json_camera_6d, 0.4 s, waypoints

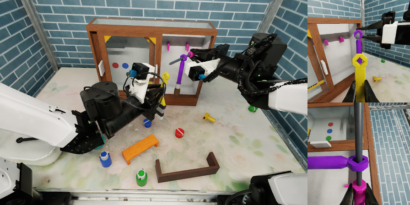R 126 -153 499, -71 -49 51, 5 -76 -65, 18. L 19 -40 464, 70 -50 51, 71 50 -49, 15. Camera 522, 3 -74 -68
{"right": {"position": [0.126, -0.153, 0.499], "rotation": [-0.704, 0.436, -0.560, 0.051, -0.756, -0.653], "gripper": 0.018}, "left": {"position": [0.019, -0.040, 0.464], "rotation": [0.008, -0.705, -0.709, 0.712, 0.502, -0.491], "gripper": 0.015}}

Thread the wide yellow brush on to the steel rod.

{"right": {"position": [0.126, -0.153, 0.499], "rotation": [-0.705, 0.437, -0.559, 0.051, -0.755, -0.654], "gripper": 0.004}, "left": {"position": [0.023, -0.065, 0.443], "rotation": [-0.077, -0.659, -0.748, 0.711, 0.489, -0.505], "gripper": 0.000}}
